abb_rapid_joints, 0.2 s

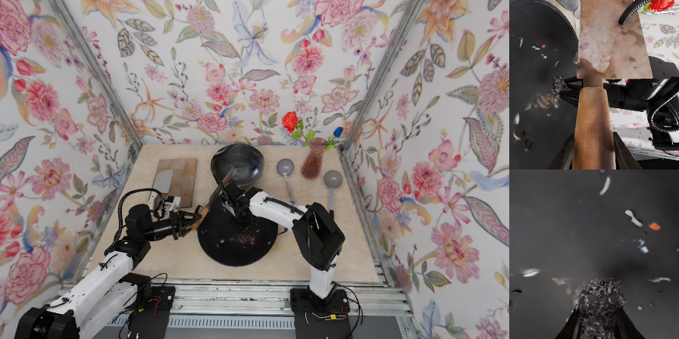R joints 48 105 76 -49 -2 1, 253 -21 64, 11 16 -98, 73 -68 -3, 30. L joints -10 49 16 13 55 -70, 219 128 174, 39 -90 -20, 3 -21 98, 33. Camera -124 -72 875, 64 0 -77, 1 -100 1
T_ROB_R: MoveAbsJ [47.7,105.5,75.9,-49.3,-1.7,1.0], vmax, fine, tool0;
T_ROB_R: g_MoveTo 30.2;
T_ROB_L: MoveAbsJ [-9.6,49.0,16.3,12.6,55.3,-70.4], vmax, fine, tool0;
T_ROB_L: g_MoveTo 32.9;

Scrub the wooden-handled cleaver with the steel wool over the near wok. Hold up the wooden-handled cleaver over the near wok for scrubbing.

T_ROB_R: MoveAbsJ [50.0,112.6,80.5,-51.1,1.0,5.0], vmax, fine, tool0;
T_ROB_R: g_MoveTo 0.0;
T_ROB_L: MoveAbsJ [-12.8,53.3,15.9,29.3,41.1,-79.8], vmax, fine, tool0;
T_ROB_L: g_MoveTo 0.0;
